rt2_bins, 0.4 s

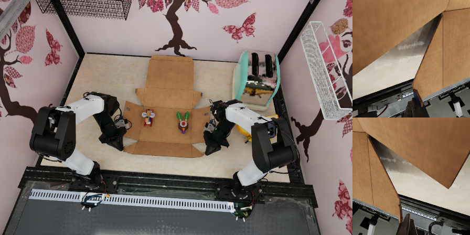R 139 -165 65, -44 36 -82, 0 -92 -40, 0. L 135 208 65, -45 -35 -82, 0 -92 40, 0. Camera -184 -35 915, 50 1 -87, 6 -100 2

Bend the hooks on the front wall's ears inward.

0 128 130 128 128 128 128 255 128 126 128 128 129 128 255
